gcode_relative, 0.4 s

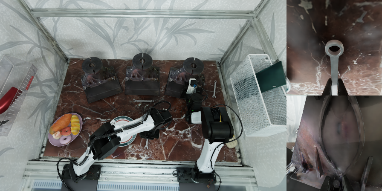R 515 -286 88, 99 5 -15, 4 -100 -4, 19. L 189 -46 25, -20 10 -98, -13 -99 -7, 8. Camera 28 -32 927, 43 2 -90, 3 -100 -1

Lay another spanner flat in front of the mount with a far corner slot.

T1 G91 G1 X-12.9 Y-1.2 Z9.7 A0.0 B0.4 C-0.1 S18.2
T2 G91 G1 X27.0 Y35.6 Z6.1 A-0.1 B0.2 C-8.0 S0.0
